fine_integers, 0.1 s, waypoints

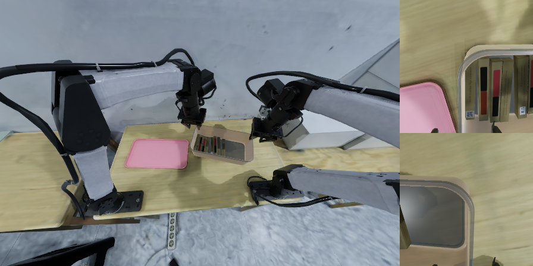R 178 -254 112, 9 8 -99, -27 -96 -10, 37. L 257 -3 116, 5 -8 -100, -29 -96 6, 37. Camera -82 0 531, 59 -5 -81, -7 -100 0
17754,-25405,11230,-30205,4292,-1174,3724,25655,-269,11597,30374,-4429,877,3700

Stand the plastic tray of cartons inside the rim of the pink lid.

17354,-25212,8347,-30222,4307,-1040,3655,25023,82,8094,30438,-4411,31,3694
